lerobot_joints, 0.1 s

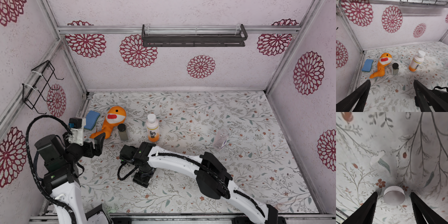R joints 66 146 129 -71 -1 0, 197 157 16, 3 6 -100, 92 -40 0, 66. L joints 32 46 42 -26 42 20, 273 348 259, 91 -22 -35, -24 -97 1, 85. Camera -130 59 878, 64 0 -77, -1 -100 0
{"right_j1.pos": 66.3, "right_j2.pos": 145.6, "right_j3.pos": 129.5, "right_j4.pos": -70.8, "right_j5.pos": -1.1, "right_j6.pos": 0.2, "right_grip.pos": 72, "left_j1.pos": 31.9, "left_j2.pos": 46.3, "left_j3.pos": 42.5, "left_j4.pos": -25.9, "left_j5.pos": 41.7, "left_j6.pos": 20.3, "left_grip.pos": 94}

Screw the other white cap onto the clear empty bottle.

{"right_j1.pos": 66.3, "right_j2.pos": 145.6, "right_j3.pos": 129.5, "right_j4.pos": -70.8, "right_j5.pos": -1.1, "right_j6.pos": 0.2, "right_grip.pos": 30, "left_j1.pos": 31.9, "left_j2.pos": 46.3, "left_j3.pos": 42.5, "left_j4.pos": -25.9, "left_j5.pos": 41.7, "left_j6.pos": 20.3, "left_grip.pos": 94}
